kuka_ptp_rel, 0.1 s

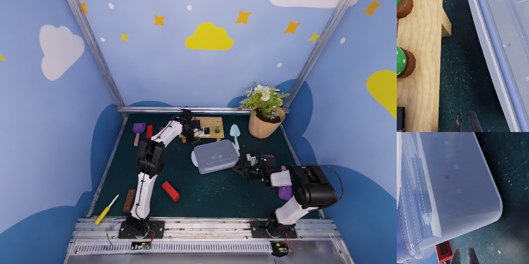R joints 0 95 23 28 -55 52, 296 -165 46, 42 81 -41, -19 -36 -91, 4. L joints -21 131 112 -48 27 67, 461 41 81, 14 -53 -83, -99 0 -16, 4. Camera -121 65 880, 63 -2 -78, -1 -100 2

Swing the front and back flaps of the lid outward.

R: GRIP(3.1)
L: PTP_REL {A1 -0.08, A2 -0.07, A3 -0.36, A4 0.40, A5 0.05, A6 -0.23}
L: GRIP(3.3)
